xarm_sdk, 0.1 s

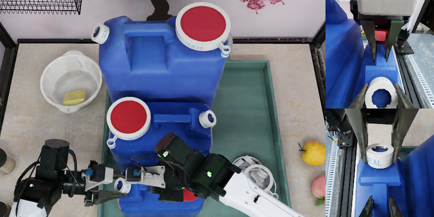R 174 29 213, -2 59 -81, 100 2 -1, 23. L 173 102 211, -1 -96 -28, -100 0 5, 40. Camera -2 -2 1076, 41 0 -91, 0 -100 0
right.set_servo_cartesian([174.1, 28.7, 213.1, -179.5, -36.1, 90.7])
right.set_gripper_position(205)
left.set_servo_cartesian([172.9, 101.6, 210.8, 170.5, -73.3, -80.9])
left.set_gripper_position(363)

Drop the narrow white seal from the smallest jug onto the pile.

right.set_servo_cartesian([175.0, 24.6, 206.2, -179.5, -34.7, 89.7])
right.set_gripper_position(0)
left.set_servo_cartesian([176.8, 104.6, 217.2, 178.2, -73.4, -87.9])
left.set_gripper_position(0)
